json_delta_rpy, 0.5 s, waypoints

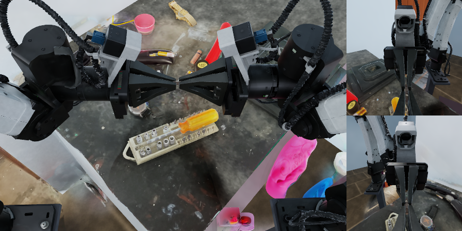R 191 -36 196, 0 100 0, 100 0 -1, 4. L 191 -6 194, -1 -100 -1, -100 1 1, 5. Camera -85 -1 569, 50 -3 -87, -3 -100 2

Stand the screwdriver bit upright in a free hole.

{"right": {"position": {"x": -1.2, "y": 0.1, "z": 0.6}, "rotation": {"roll": -0.4, "pitch": 0.1, "yaw": 0.0}, "grip": 0.16}, "left": {"position": {"x": 0.3, "y": 0.2, "z": 0.0}, "rotation": {"roll": -0.1, "pitch": -0.2, "yaw": -0.1}, "grip": 0.00}}
